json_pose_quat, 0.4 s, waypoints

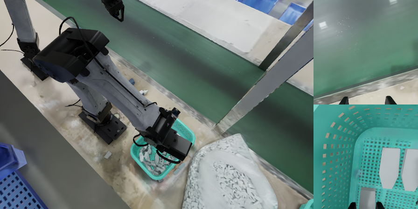R 84 -441 18, 20 13 -97, 2 -99 -13, 23. L 351 8 170, 23 -6 -97, -31 -95 -2, 41. Camera -54 -553 645, 34 29 -89, 65 -76 0
{"right": {"position": [0.084, -0.441, 0.018], "rotation": [0.068, -0.992, -0.003, -0.102], "gripper": 0.023}, "left": {"position": [0.351, 0.008, 0.170], "rotation": [0.012, 0.980, -0.159, 0.121], "gripper": 0.041}}

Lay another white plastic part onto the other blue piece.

{"right": {"rotation": [0.066, -0.992, -0.002, -0.103], "gripper": 0.021}, "left": {"position": [0.351, 0.007, 0.170], "gripper": 0.042}}
